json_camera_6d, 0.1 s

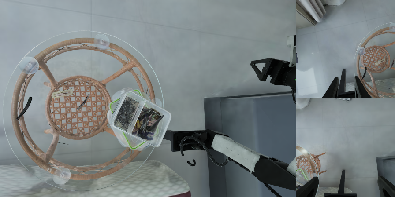R 369 -105 724, -39 -44 81, 90 3 44, 94. L -331 -83 416, -31 -43 85, 88 22 43, 26. Camera 898, 44 -3 -90
{"right": {"position": [0.369, -0.105, 0.724], "rotation": [0.216, -0.897, -0.386, 0.897, 0.026, 0.442], "gripper": 0.094}, "left": {"position": [-0.331, -0.083, 0.416], "rotation": [0.370, -0.874, -0.314, 0.876, 0.216, 0.432], "gripper": 0.026}}

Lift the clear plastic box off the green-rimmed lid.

{"right": {"position": [0.369, -0.105, 0.724], "rotation": [0.216, -0.897, -0.386, 0.897, 0.026, 0.442], "gripper": 0.094}, "left": {"position": [-0.288, -0.065, 0.455], "rotation": [0.342, -0.863, -0.371, 0.886, 0.165, 0.433], "gripper": 0.026}}
